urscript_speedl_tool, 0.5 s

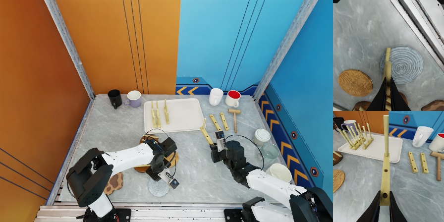R 240 784 435, -28 52 81, 94 -1 34, 18. L -22 828 297, 14 99 -6, -70 5 -71, 8. Camera 874, 0 76 65, 100 0 0

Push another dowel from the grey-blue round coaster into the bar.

speedl(in_tool([0.000, 0.000, 0.000, 0.00, 0.00, 0.00]), a=5) # right
rq_move(255) # right
speedl(in_tool([-0.001, -0.124, -0.045, 0.23, 0.54, -0.42]), a=5) # left
rq_move(255) # left
